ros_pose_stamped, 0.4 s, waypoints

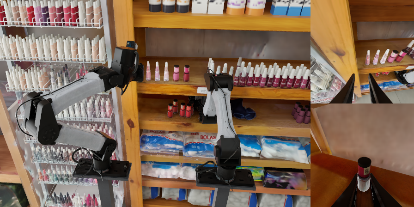R 560 -123 31, 92 38 -6, 39 -92 1, 28. L 269 133 312, 96 -9 -26, -9 -100 1, 32. Camera -695 -38 749, 85 8 -53, 9 -100 0
right_pose: {position: {x: 0.5602, y: -0.1235, z: 0.0311}, orientation: {x: -0.714, y: -0.146, z: -0.672, w: 0.132}}
right_gripper: {position: 0.0275}
left_pose: {position: {x: 0.2690, y: 0.1330, z: 0.3121}, orientation: {x: 0.793, y: -0.034, z: 0.608, w: 0.029}}
left_gripper: {position: 0.0323}

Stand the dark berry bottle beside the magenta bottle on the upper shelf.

right_pose: {position: {x: 0.4182, y: -0.1965, z: 0.0352}, orientation: {x: -0.659, y: -0.310, z: -0.624, w: 0.282}}
right_gripper: {position: 0.0175}
left_pose: {position: {x: 0.2690, y: 0.1330, z: 0.3121}, orientation: {x: 0.794, y: -0.034, z: 0.607, w: 0.029}}
left_gripper: {position: 0.0331}
